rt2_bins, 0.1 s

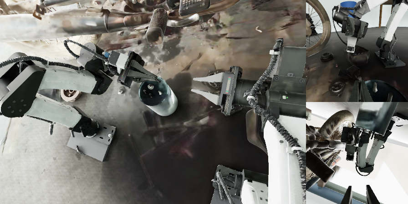R 198 -100 244, -3 99 -13, -94 -7 -32, 22. L 209 43 190, -8 -100 3, -99 8 -7, 4. Camera 49 -192 712, 16 37 -92, 33 -90 -30

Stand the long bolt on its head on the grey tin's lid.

0 128 128 128 128 128 128 195 127 128 128 129 129 128 255
